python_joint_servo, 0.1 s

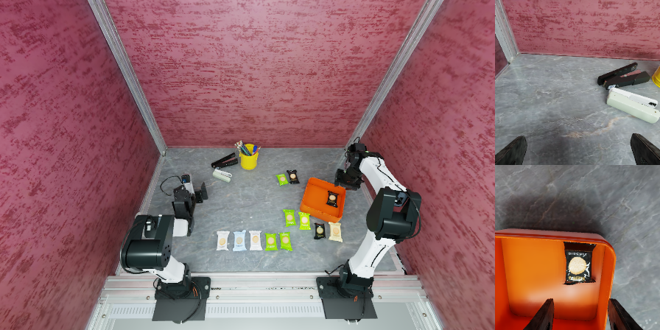R joints -10 108 90 -62 1 11, 390 -375 120, 17 -5 -98, -36 -93 -2, 47. L joints 0 89 21 52 -2 -4, 397 314 115, 96 5 -28, 7 -100 5, 92. Camera -131 74 893, 64 -1 -77, -1 -100 1
right.servo_j([-0.174, 1.883, 1.573, -1.080, 0.013, 0.192])
right.gripper.move(0.047)
left.servo_j([0.005, 1.555, 0.368, 0.908, -0.042, -0.068])
left.gripper.move(0.092)

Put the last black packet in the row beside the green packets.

right.servo_j([-0.134, 1.858, 1.501, -1.018, 0.038, 0.235])
right.gripper.move(0.054)
